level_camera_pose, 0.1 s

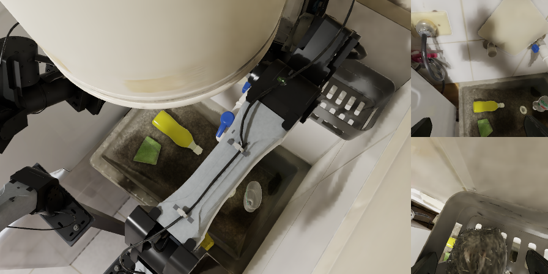R 142 570 353, 7 68 73, 96 17 -24, 90. L -212 641 359, 56 55 62, 74 1 -68, 92. Camera 1124, 0 95 32, 100 0 0
R535643338507568573596517476090 L447660340556555562574501432092

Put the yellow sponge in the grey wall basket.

R535637335506569572595517475090
